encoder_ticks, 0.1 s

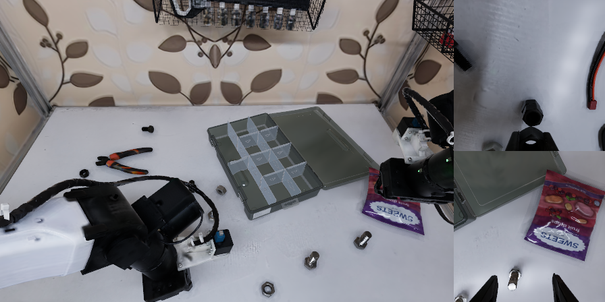R joints -8 74 58 -50 1 0, 296 -345 142, 40 -6 -91, -14 -99 0, 49. L joints -52 88 54 -46 5 23, 174 66 58, 4 -21 -98, -97 -26 1, 20. Camera 10 -13 571, 68 -2 -74, -3 -100 0
1962,2895,2713,1479,2056,2052,49,1460,3050,2661,1530,2104,2312,20

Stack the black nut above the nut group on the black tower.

1962,2895,2713,1479,2056,2052,49,1454,3058,2647,1561,2105,2305,8
